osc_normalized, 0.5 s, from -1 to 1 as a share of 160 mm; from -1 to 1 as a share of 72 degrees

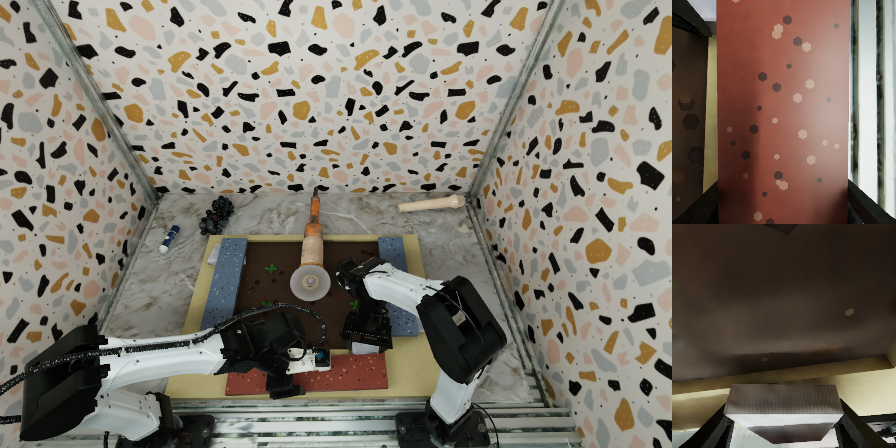R 173 -144 50, -32 3 -95, -20 -98 3, 68. L 110 10 65, -1 -46 -89, -100 -1 1, 76. Camera -125 -61 897, 64 -2 -77, -2 -100 1

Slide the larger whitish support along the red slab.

[0.002, 0.002, -0.001, -0.001, 0.003, -0.005, -0.24, 0.000, 0.000, 0.000, 0.000, 0.000, 0.000, -0.37]
